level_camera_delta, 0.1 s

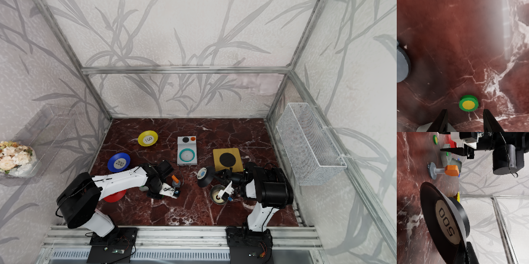R 71 802 367, -97 7 25, -7 -100 4, 3. L -206 876 299, 0 100 1, -25 1 -97, 38. Camera 905, -1 78 63, 100 1 0

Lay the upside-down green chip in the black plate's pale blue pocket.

R500500500500500500497 L499510498499500501499
